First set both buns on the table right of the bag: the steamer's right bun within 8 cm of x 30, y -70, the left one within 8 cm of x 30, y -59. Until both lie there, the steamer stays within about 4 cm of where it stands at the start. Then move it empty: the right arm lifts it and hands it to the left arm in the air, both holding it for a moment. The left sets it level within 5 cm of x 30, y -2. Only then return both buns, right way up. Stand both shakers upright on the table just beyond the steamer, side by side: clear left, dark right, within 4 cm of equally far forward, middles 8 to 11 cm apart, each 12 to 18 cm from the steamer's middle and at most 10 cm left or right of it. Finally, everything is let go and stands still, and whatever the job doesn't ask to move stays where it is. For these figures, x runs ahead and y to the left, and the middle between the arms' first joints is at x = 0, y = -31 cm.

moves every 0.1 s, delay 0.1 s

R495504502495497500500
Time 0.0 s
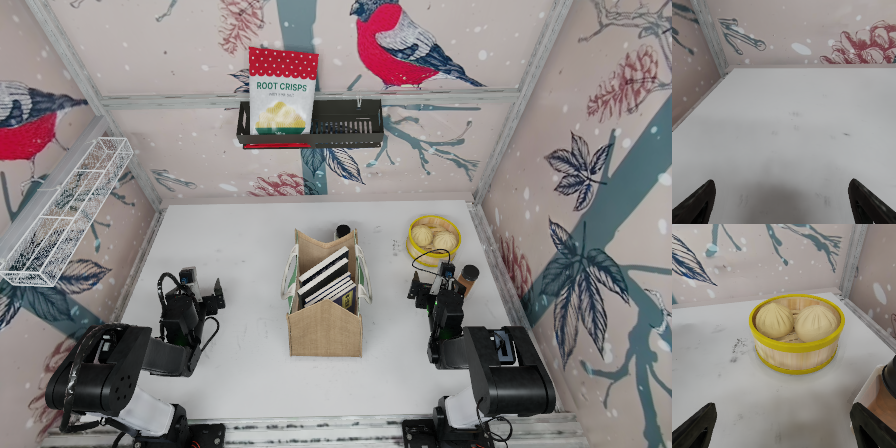C550 R569702373511526596599505488093 L406703369480528594598508518093

R490507503490493499500
R484501511484487499500
R479491517481482498500
R480490523474476497493
R483500522467472496493
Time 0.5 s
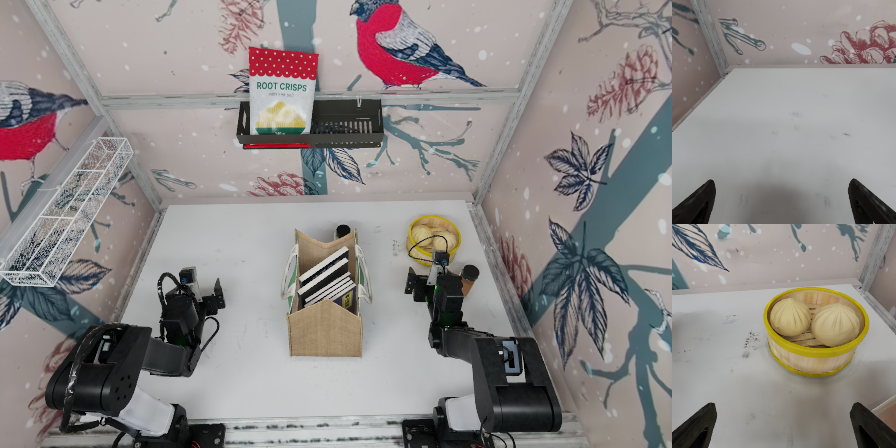C550 R565699379500538593600504498092 L406703369480528594598508518093

R497509518461470495493
R506516513459468494500
R521521506458468492500
R529521500458468491500
R532521493459468487500
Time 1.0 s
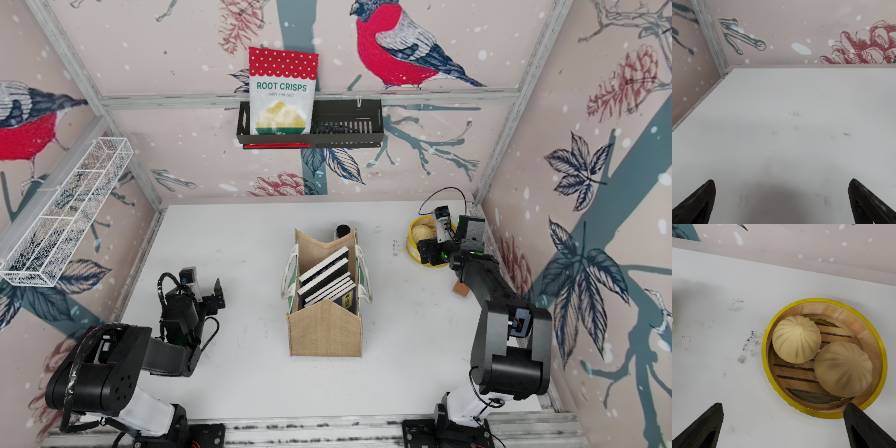C550 R570693395483565574597499524084 L406703369480528594598508518093

R532521486458469484500
R520519479459467481495
R513516475460466478495
R505518475465468476500
R499519479469469476500
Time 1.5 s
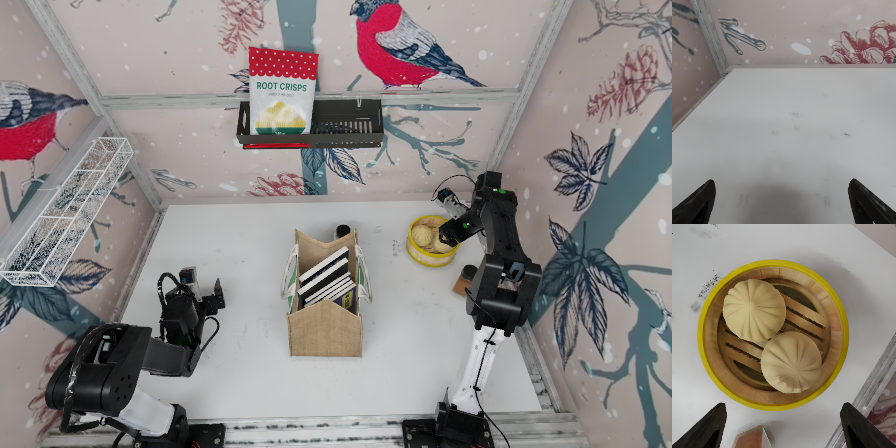C550 R587695404485592537583492555079 L406703369480528594598508518093

R495524486477477482500
R497527495485485489500
R501522491489492495500
R502513491493496497500
R501503491496498499500
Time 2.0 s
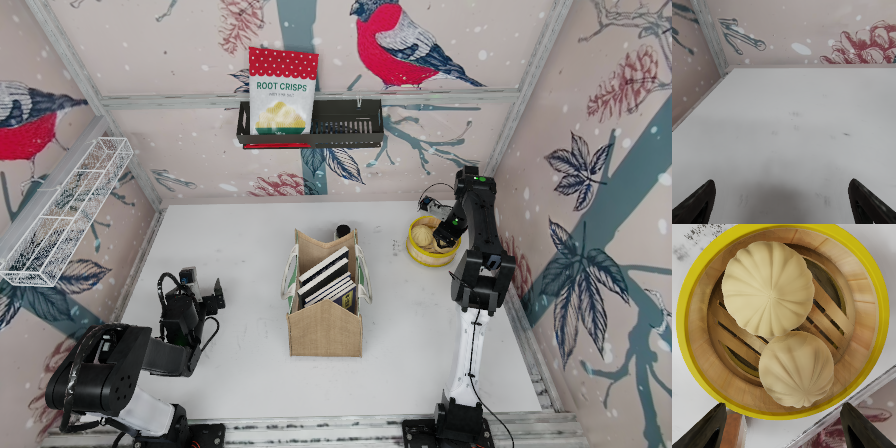C550 R586702406499599516564489576079 L406703369480528594598508518093

R500499491497499501500
R499499491497499501500
R498498492
R497497492497499501500
R498497492
R498497492
R498497492
R498497493
R498497493
R498497493
R498498493
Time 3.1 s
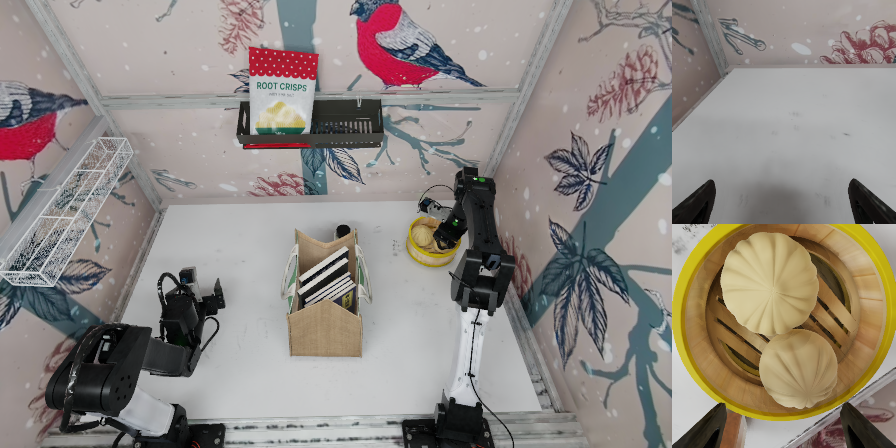C550 R586703405499599514564489576079 L406703369480528594598508518093

R498498493
R498498493
R498498493
R498499493
R497499493497499501500
R497499493497499501500
R498504502500498501500
R500508511502498500500
R499520515
R498532516
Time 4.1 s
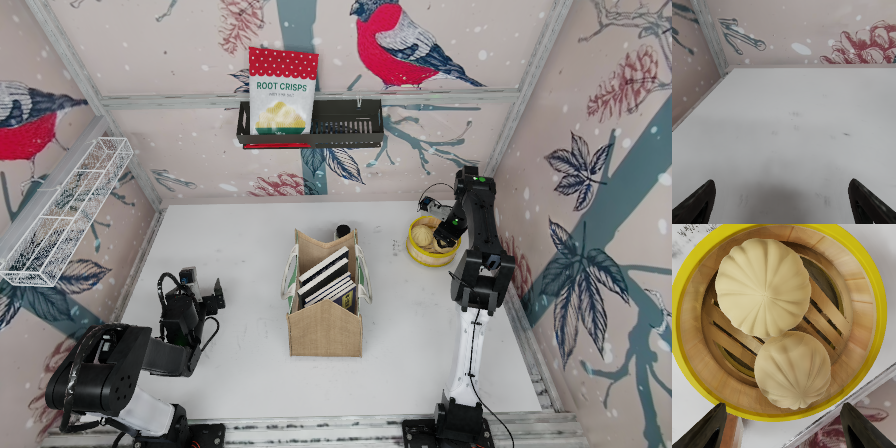C550 R587702407500599517564487576079 L406703369480528594598508518093

R498531510500498501500
R497526504
R496519499
R496512499
R496507498
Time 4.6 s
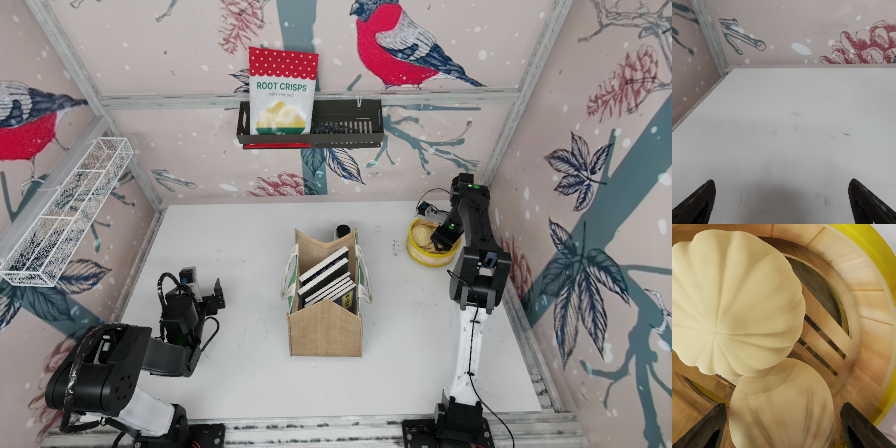C550 R587711411500598518564486576079 L406703369480528594598508518093

R496500498
R496494497500498500478
R496493496500498500478
R496493496499498500489
R496493496499498500495
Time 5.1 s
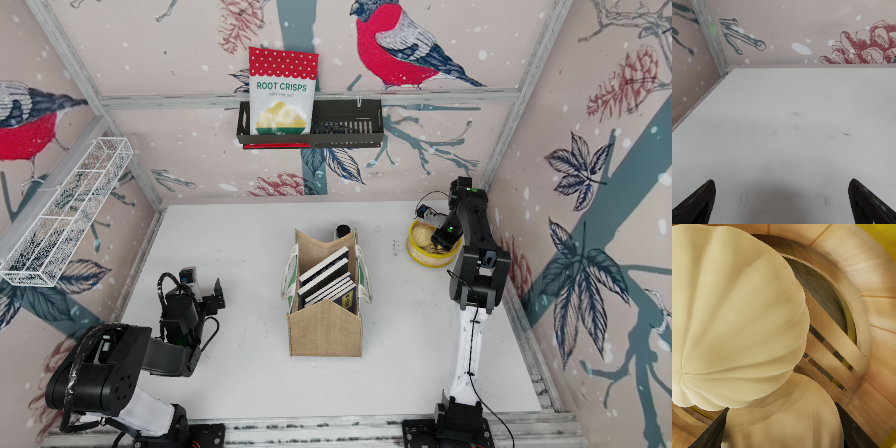C550 R587715411500598518564486576063 L406703369480528594598508518093

R496492496499498500495
R496492496499498500495
R496492496499498500505
R496492496
R496492496
R496492496
R496481496501499502500
R497471497503499504500
R499452499508500504500
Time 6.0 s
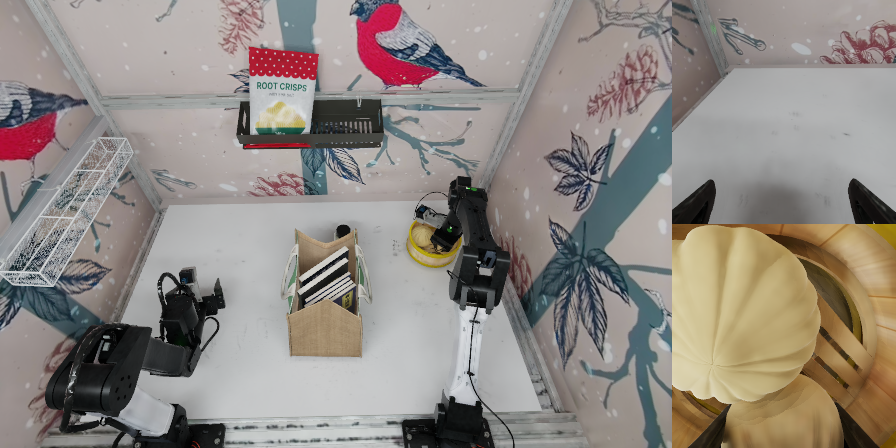C550 R586714410499599516563488577063 L406703369480528594598508518093

R501435501513501504500
R502436501514501503500
R502445502513501503500
R503468501508501503500
R503488500503501503500
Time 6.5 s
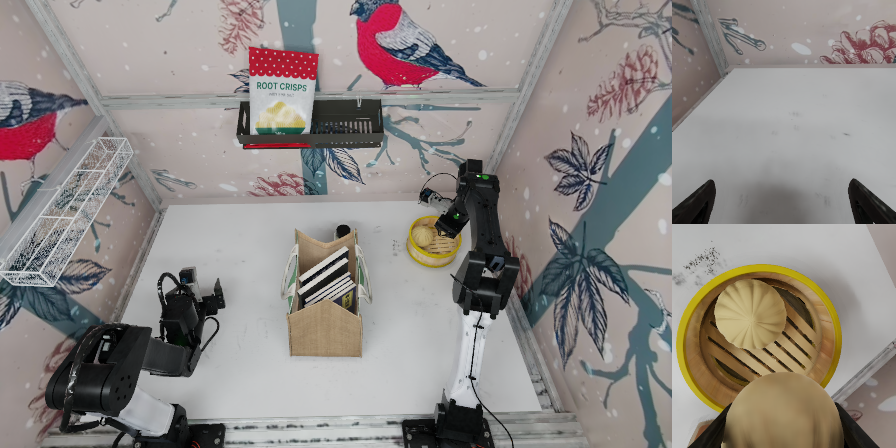C550 R585694411497595530563479575063 L406703369480528594598508518093

R503505501500501502500
R504512503499502500500
R504512503
R505511503
R506511503
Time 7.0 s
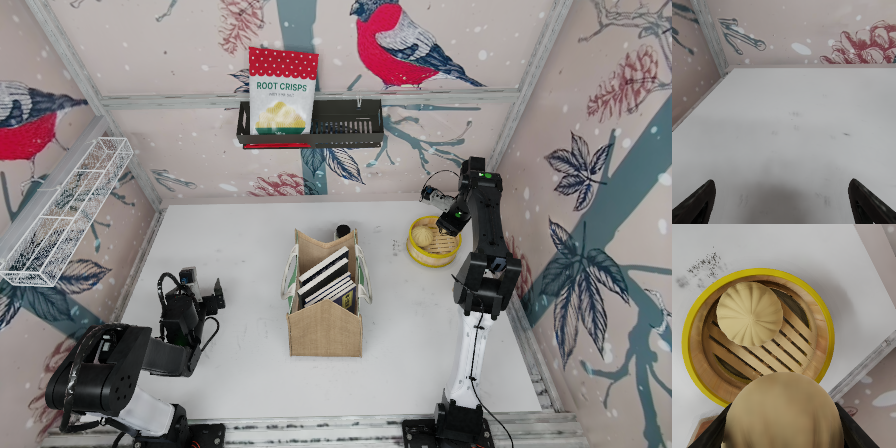C550 R585693411497595530563479575063 L406703369480528594598508518093

R506510503
R505509503
R505510503
R505510503
R505510503
R506510503
R505510503
R505510503
R505510503
R506510503
R505504493498500499500
R503499483496497497500
R495493461494493495500
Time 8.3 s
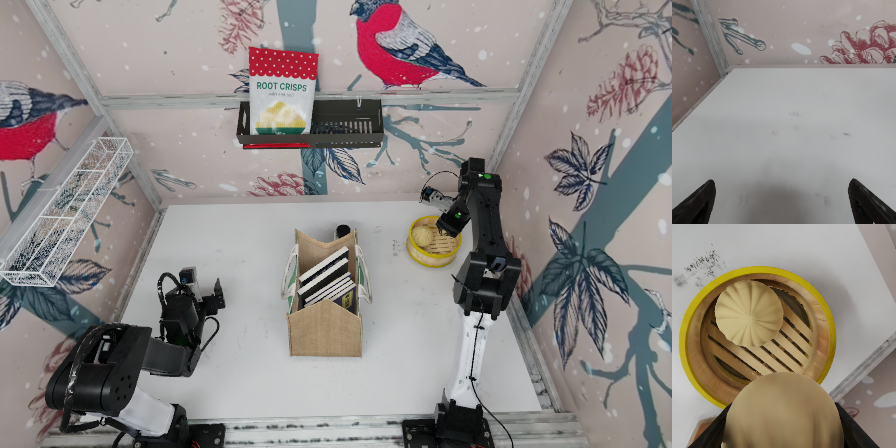C550 R585693411497595530563479575063 L406703369480528594598508518093

R489481445495489493500
R484475429498487494500
R481475427501485495500
R476488426502484499500
R474499428503484502500
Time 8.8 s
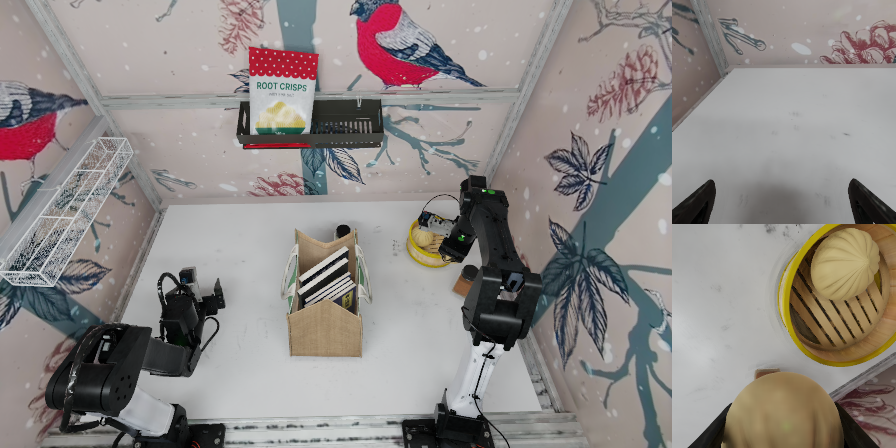C550 R581690382498598518552485584063 L406703369480528594598508518093

R484519434503484504500
R493531439504484505500
R509548455504486505500
R523560468505488506500
R521564484503491506500
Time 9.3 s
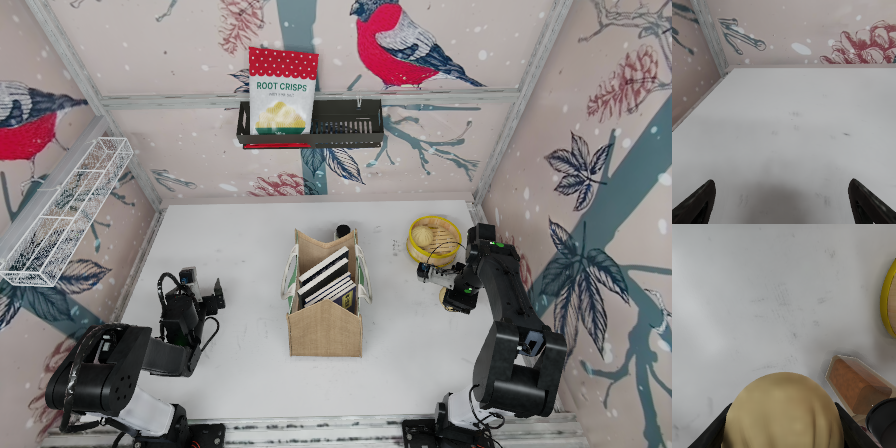C550 R577698354492598516538488592063 L406703369480528594598508518093

R515562493502492505500
R505547500501494504500
R498535499500496504500
R497519500501498503500
R498510500501499503500
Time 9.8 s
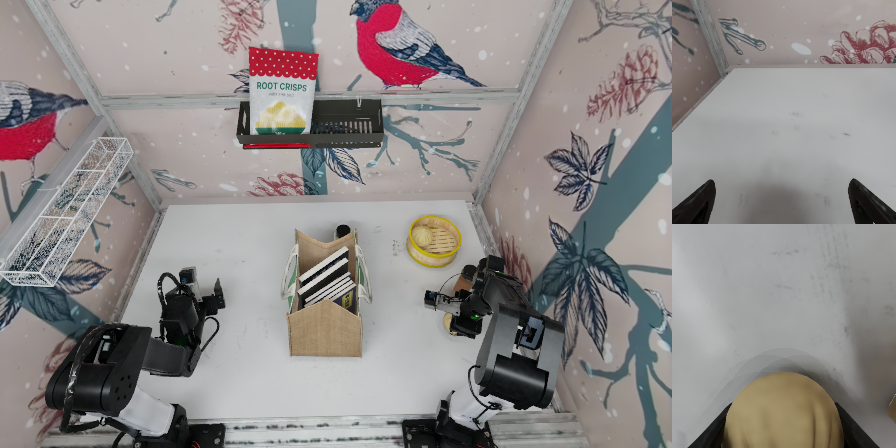C550 R583720347487598513533492594063 L406703369480528594598508518093

R500504502501500501520
R501500503501500500520
R500500501500500500513
hold
hold
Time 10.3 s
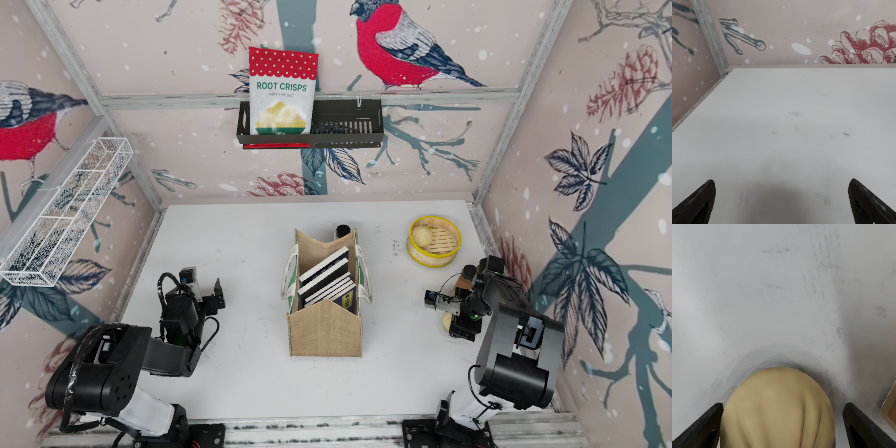C550 R584721348487598515532489594083 L406703369480528594598508518093

hold
R499491494497501502500
R497481488495501503500
R486457485495500507500
R473438482496499511500
R467434505497500517500
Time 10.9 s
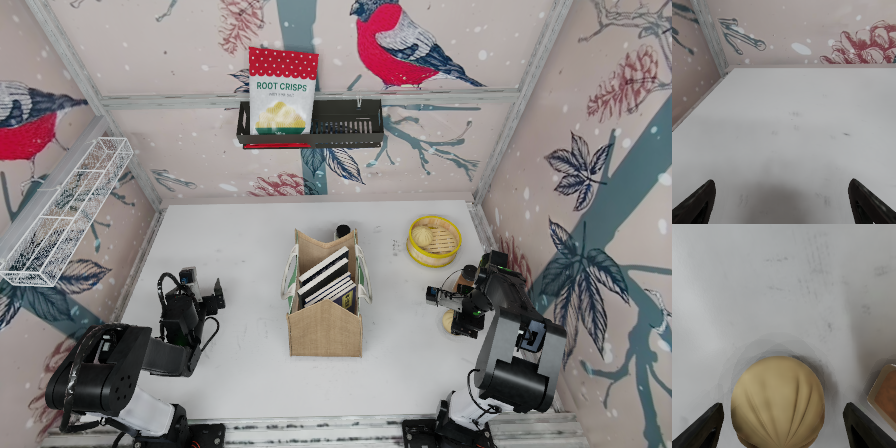C550 R583713348486598514532491594083 L406703369480528594598508518093

R464440526496500523500
R470460552496501526500
R479476565495503527500
R485488571496505526500
R488490574497505525500
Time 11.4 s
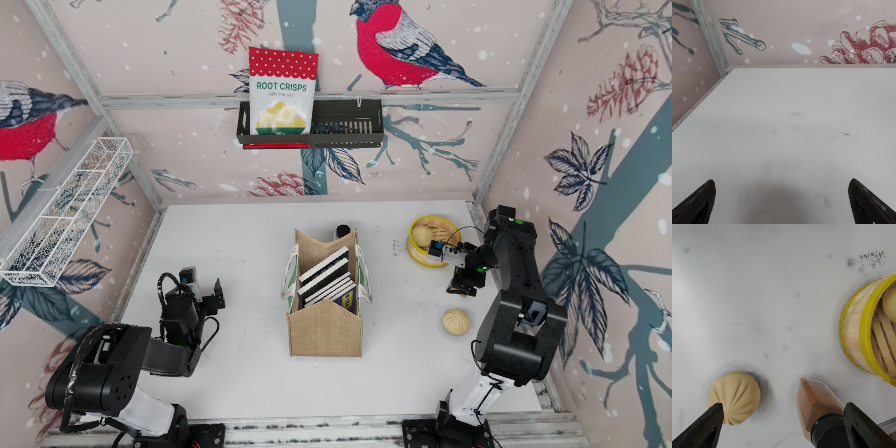C550 R578692369467593519532492594083 L406703369480528594598508518093

R487494574498505525500
R487498574499505525500
R484515563499505524500
R481529554498504523500
R480537532495503518500
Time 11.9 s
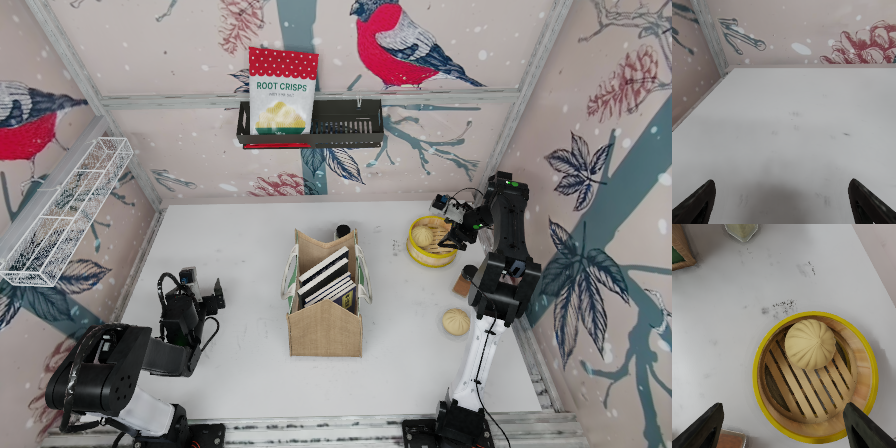C550 R579690401451583527538493592083 L406703369480528594598508518093

R481538520494502512500
R485525506495501508500
R488513503497501507500
R493505502499501504500
R497498501500500502500
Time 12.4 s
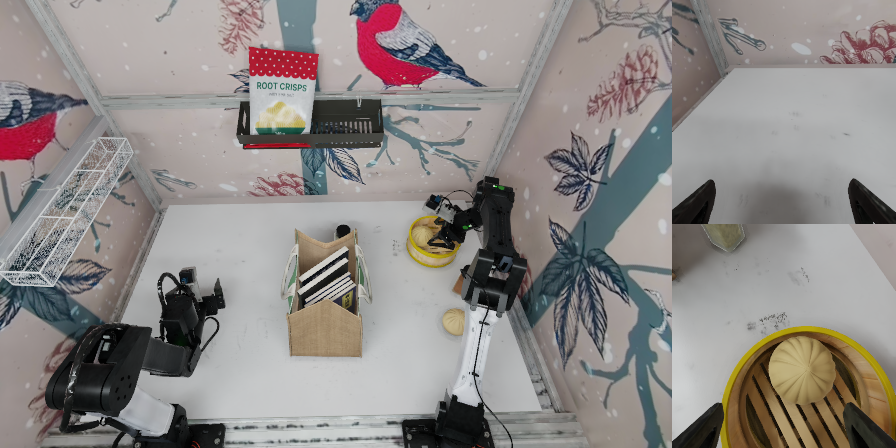C550 R575700409443578525540499592083 L406703369480528594598508518093

R497498500
R496499500
R497501500
R496502499
R496502499
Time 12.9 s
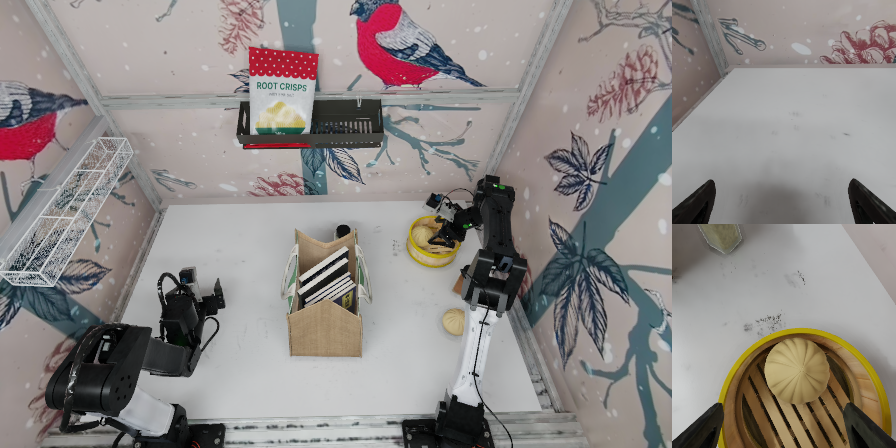C550 R575699410444578526540498592083 L406703369480528594598508518093

R496503499
R496503499
R496503499
R496503499
R496503499
R496503499
R496503499
R497503499
R494512506499501502500
R491520513499503503500
R486534517497503504500
R483548519495503504500
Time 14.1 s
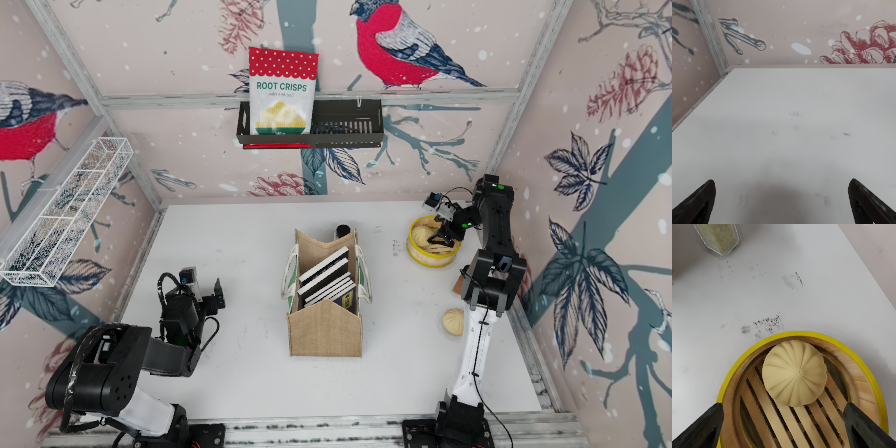C550 R574700412444578527540497591083 L406703369480528594598508518093

R483550514495503504500
R486543509496502504500
R490531504497502503500
R492524503498502503500
R493520501498501503500
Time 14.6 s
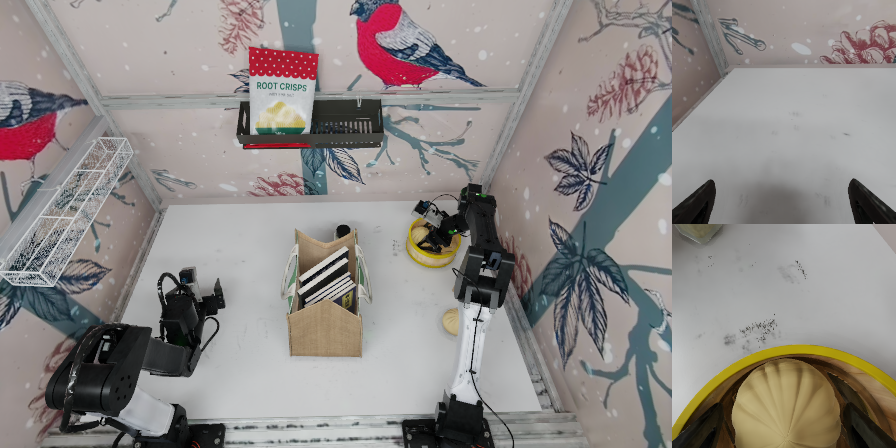C550 R569713415443578525542502591083 L406703369480528594598508518093

R493515500498501502500
R495511500498500502474
R495510499498500502474
R496509498498500502486
R496509498498500502495
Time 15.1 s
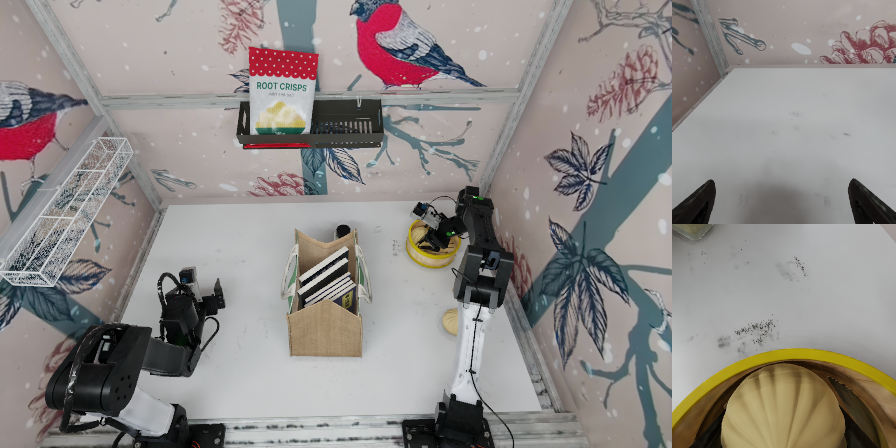C550 R569715415442578525542502591062 L406703369480528594598508518093

R496510498498500502500
R496510498498500502500
R496510498498500502506
R496509498498500502500
R496509498498500502500
R496508498498500502500
R496493498499500502500
R496479499501500502500
R496457499505500501500
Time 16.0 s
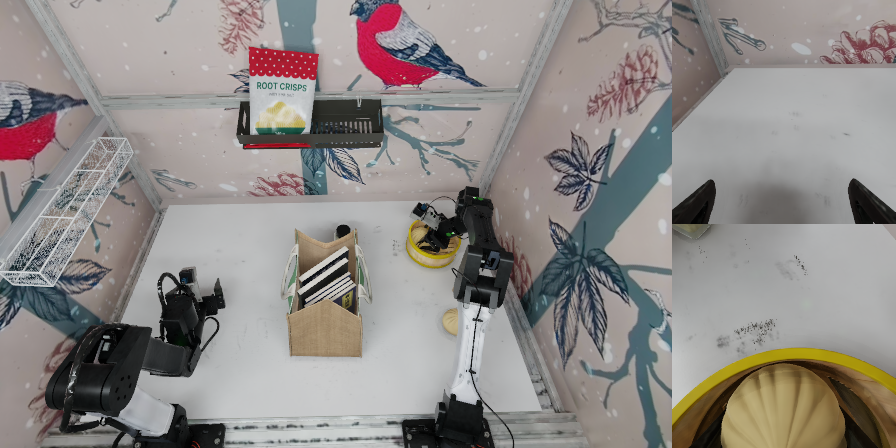C550 R569716415442578525542502591062 L406703369480528594598508518093

R496436501509500500500
R497431503511500499500
R497428505513500499500
R497444503511500499500
R496463499506500500500
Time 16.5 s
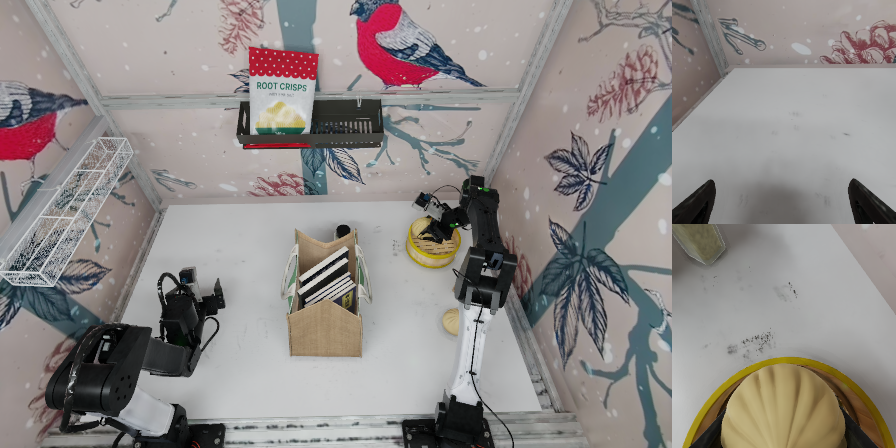C550 R569703416443577530542495591062 L406703369480528594598508518093

R498481499503500500500
R499489500
R500489500
R500489501
R500489501
R500489501
R500489501503499500500
R500489501503499500500
R500489501
R500489501
R500489501
R500489501
R499489501
R500489501
R500489501
R499483502505500500500
R498477502506501501500
R491465488506504501500
